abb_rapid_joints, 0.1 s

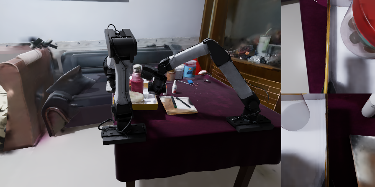R joints 66 131 103 -46 34 70, 284 107 61, 60 -1 -80, -13 -99 -8, 2. L joints 11 78 35 -13 13 12, 321 335 69, 58 -11 -80, -11 -99 5, 2. Camera -588 315 458, 91 -12 -40, -13 -99 0
T_ROB_R: MoveAbsJ [66.2,130.7,102.6,-45.9,33.7,70.2], vmax, fine, tool0;
T_ROB_R: g_MoveTo 2.0;
T_ROB_L: MoveAbsJ [10.9,77.9,35.3,-13.2,12.9,12.5], vmax, fine, tool0;
T_ROB_L: g_MoveTo 2.0;

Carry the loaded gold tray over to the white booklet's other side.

T_ROB_R: MoveAbsJ [66.8,129.3,104.4,-43.9,33.8,70.2], vmax, fine, tool0;
T_ROB_R: g_MoveTo 0.0;
T_ROB_L: MoveAbsJ [10.0,75.6,36.0,-12.6,18.3,11.6], vmax, fine, tool0;
T_ROB_L: g_MoveTo 0.0;
